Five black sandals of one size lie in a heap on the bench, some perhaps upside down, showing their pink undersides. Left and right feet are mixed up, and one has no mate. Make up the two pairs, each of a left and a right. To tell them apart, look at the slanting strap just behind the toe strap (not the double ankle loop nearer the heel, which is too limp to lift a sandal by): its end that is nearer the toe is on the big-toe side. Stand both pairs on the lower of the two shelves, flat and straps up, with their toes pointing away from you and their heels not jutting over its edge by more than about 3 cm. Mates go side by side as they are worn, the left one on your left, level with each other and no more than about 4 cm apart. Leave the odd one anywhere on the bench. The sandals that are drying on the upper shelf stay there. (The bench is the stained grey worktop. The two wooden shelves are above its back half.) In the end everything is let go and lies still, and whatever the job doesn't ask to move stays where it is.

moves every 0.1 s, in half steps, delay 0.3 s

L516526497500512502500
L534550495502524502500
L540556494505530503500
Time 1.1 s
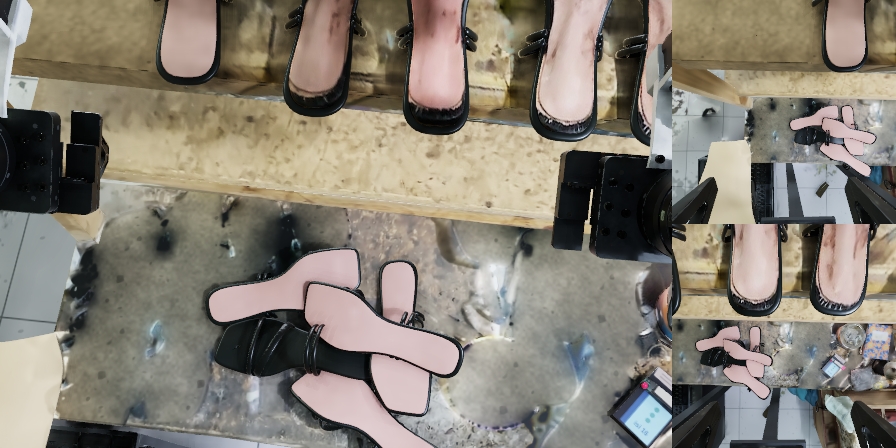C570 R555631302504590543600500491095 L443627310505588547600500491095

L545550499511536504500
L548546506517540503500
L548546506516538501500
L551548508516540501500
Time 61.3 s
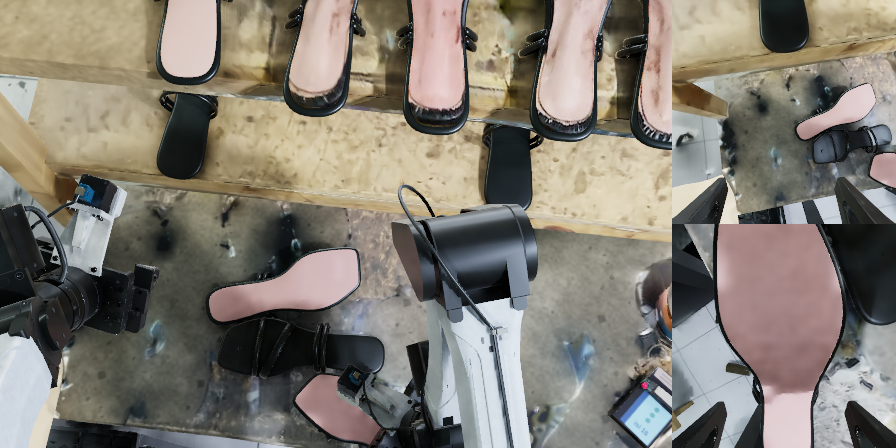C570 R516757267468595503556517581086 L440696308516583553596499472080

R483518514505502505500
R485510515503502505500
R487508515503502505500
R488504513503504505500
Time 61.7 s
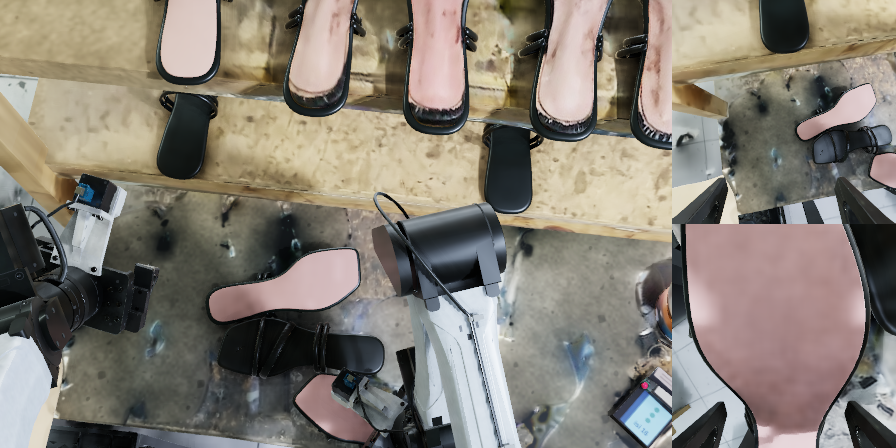C570 R514763267467594503556517581086 L440696308516583554596499472080

R491504506
R491502506501502504460
R490500510503502503460
R490498512503502503460
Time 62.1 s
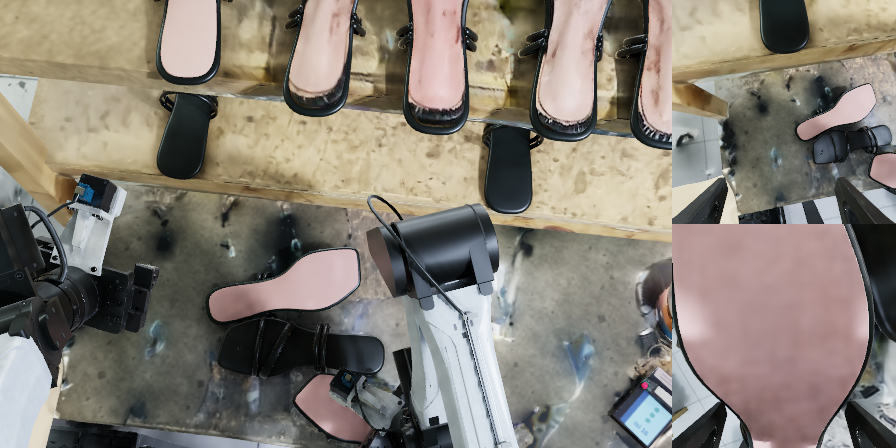C570 R514764268467594503556517581086 L440696309516583554596499472080

R490498510503502503460
R492498510503502503460
R492498512503502503460
R492474510
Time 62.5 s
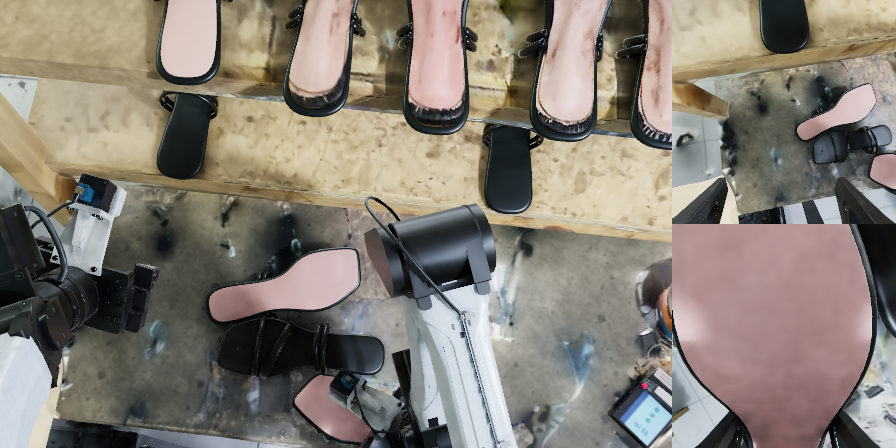C570 R514764268467594503556517581059 L440696309516583554596499472080

R494450509
R493416508
R498394498
R501424485
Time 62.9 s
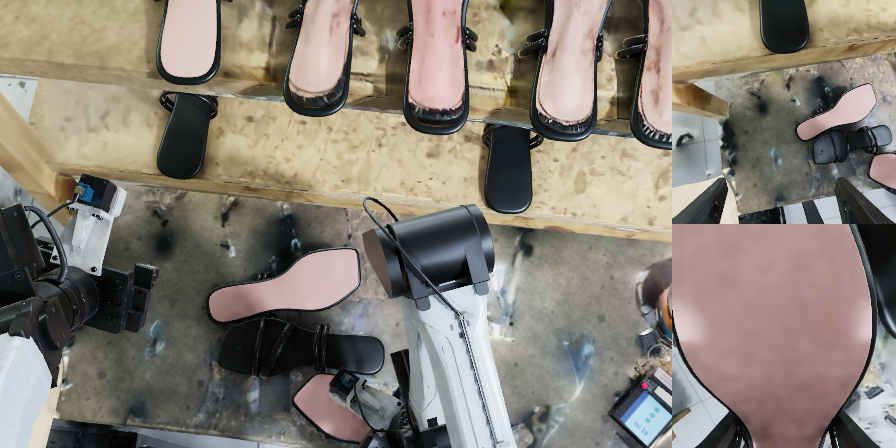C570 R513764268467594504557517580059 L440696309516583554596499472080

R505464476490498500490
R507496466485498499490
R507502466485498499490
R503500477492498500490
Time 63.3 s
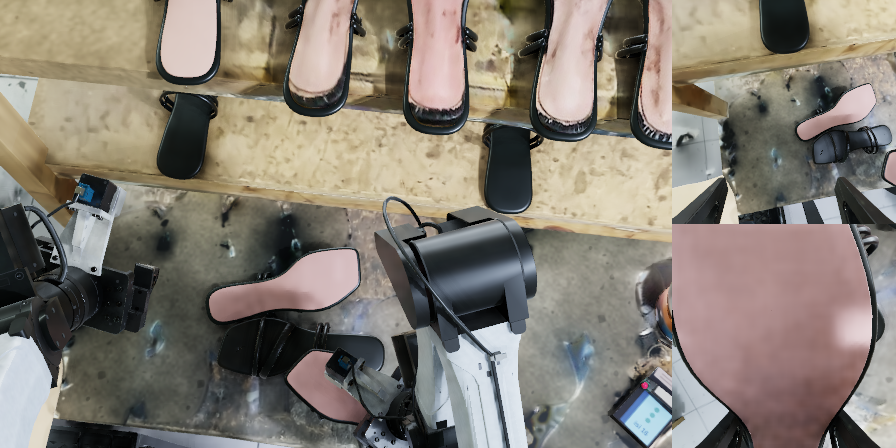C570 R512749274465593511557512581059 L440696309516583554596499472080

R503498483
R501498485
R501498487
R500498492
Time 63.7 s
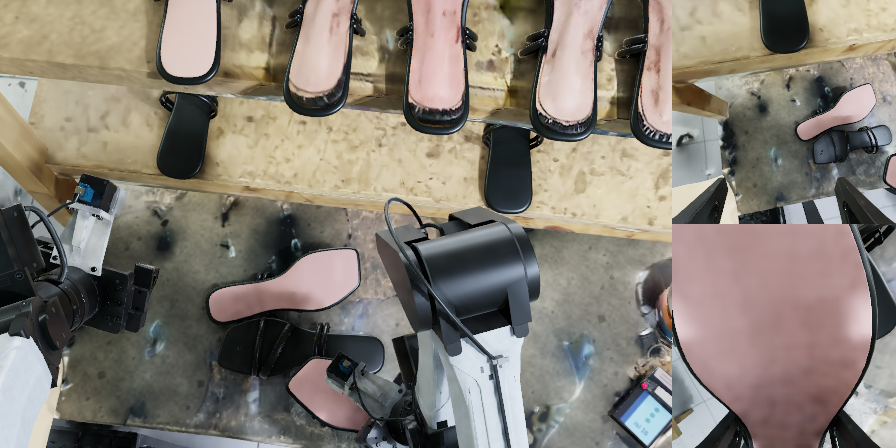C570 R512750271466594506557516581059 L440696309516583554596499472080

hold
hold
hold
hold
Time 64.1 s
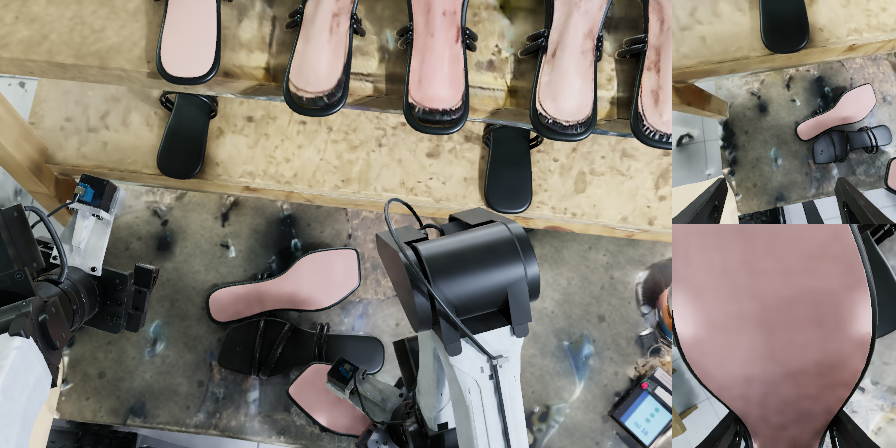C570 R512749269465594504557517581059 L440696309516583554596499472080

R502472510496512511490 L531500500497496486500
R502442518492522522490 L561500499494492471500
R500446518496520519490 L557500498494494473500
R499446523493522524490 L567498496490490463500
R497450515485522526490 L576498494489488455500
R505442525482530532490 L594496492487486448500
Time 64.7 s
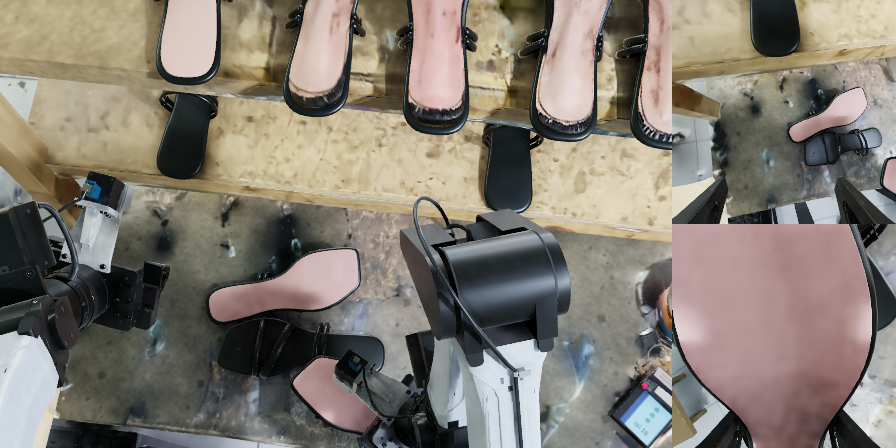C570 R513745271461592506561521576059 L444696309520583553596494473080

R507434543485532534490 L603494493484486442500
R506432550485532536490 L602496489481484441500
R508430545482532539490 L600492491481482441500
R508426537478532539490 L600492489479482441500
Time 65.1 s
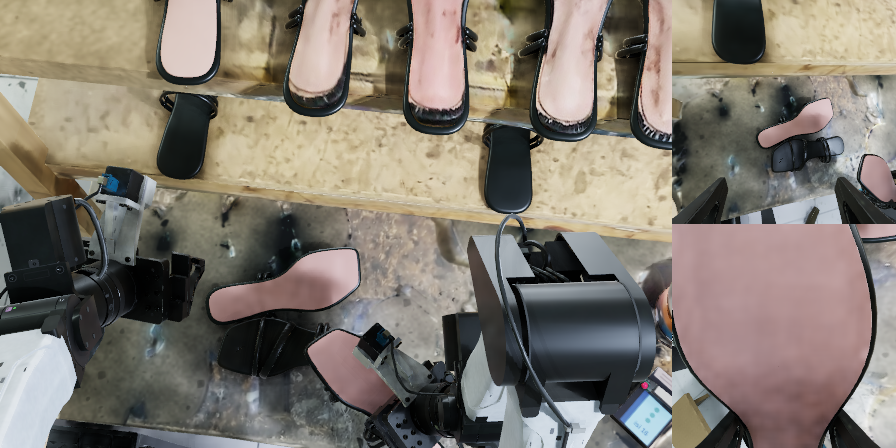C570 R515736275451587509568531566059 L455695309532580551595475479080

R508422537476532542490 L596490490479484441500
R501440524482522532490 L566492494485488456500
R501438526482522532490 L562490495485488456500
R506432529481526535490 L569486496484488454500
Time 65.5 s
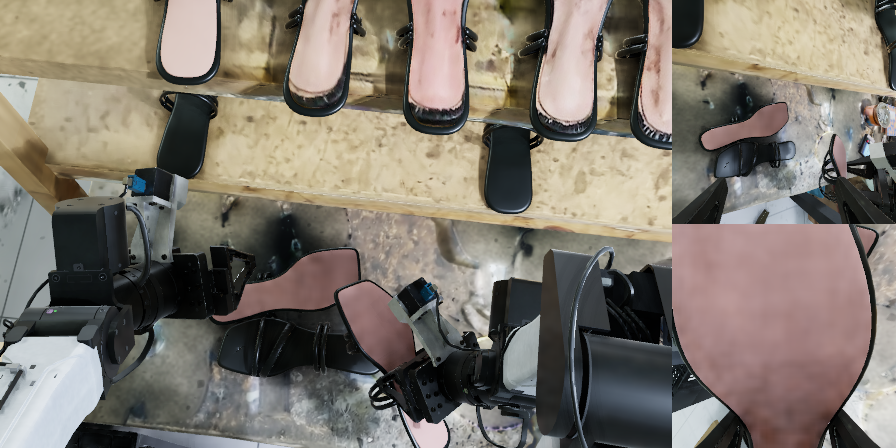C570 R518727285440579516573545551059 L470693308549573547586450488080

R507438531485522528490 L560490491488492462500
R514430546488526529490 L561486491485492460500
R514426548486528532490 L562480495487490456500
R511438541486524530490 L554484495488494464500
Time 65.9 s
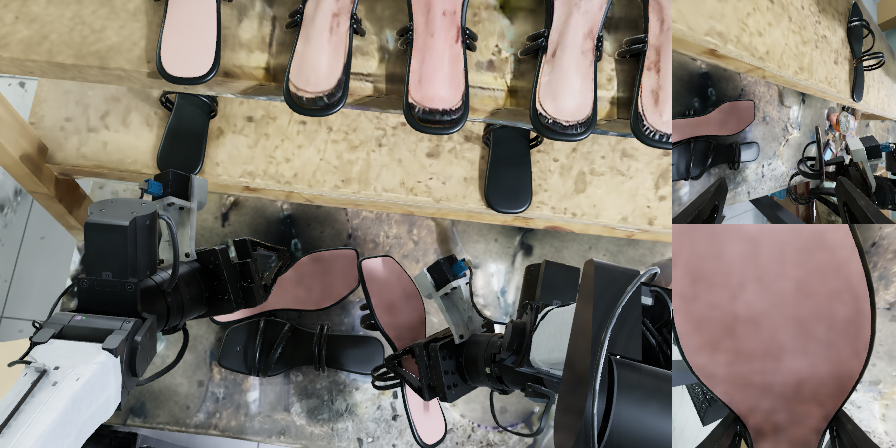C570 R520719289432571518571559538059 L480692308560566546575434497080

R519434549486526530490 L556480492485494460500
R519428551485528534490 L560474495485492456500
R517438543488524529490 L552478493488496464500
R521436549488526531490 L554476493487494460500
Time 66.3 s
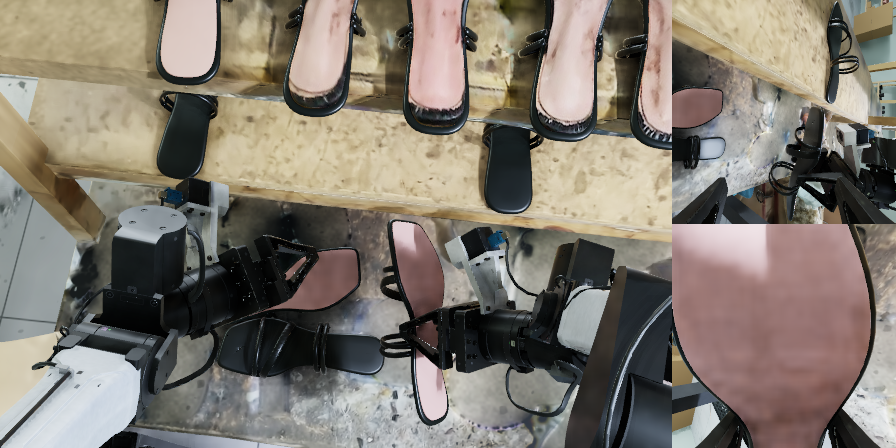C570 R523712295427564523568568527059 L488690307568557545562422505080

R521434549483528534490 L556466494486492454500
R524430556482532539490 L567462490483494448500
R525428560480534543490 L568454492481492447500
R516432548475534546490 L564444495482492445500
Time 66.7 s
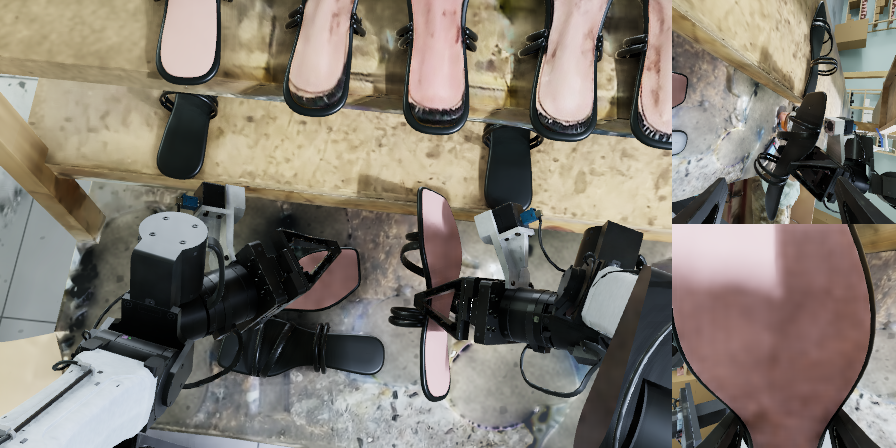C570 R527704302423557528562577515059 L496688306576548544547413514080

R508434539472532549490 L561440497482490445500
R503436532472530549490 L557442498482488445500
R500434529472528549490 L553440499482486443500
R497434525475524546490 L533450501489488457500
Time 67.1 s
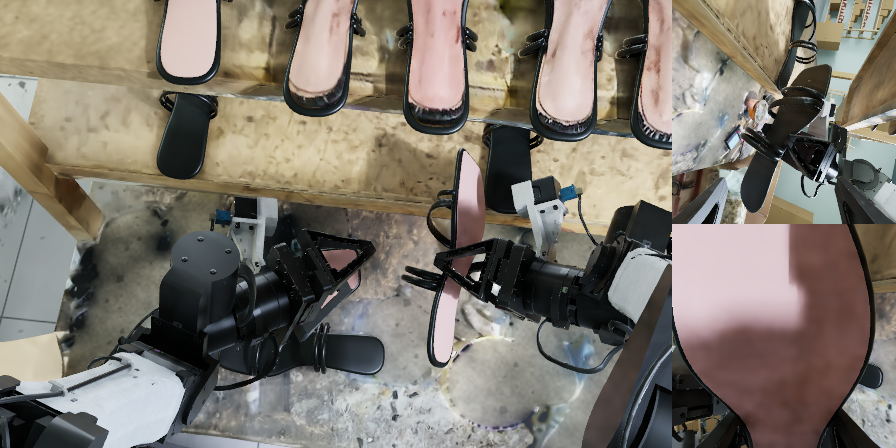C570 R530696309420547537550587499059 L506684304585534541525407525080

R499434525482520541490 L511458506496490470500
R499438523489518535490 L498466509503492483500
R500448520495512526490 L497482503502494491500
R501454516497510523490 L496494501501496496500
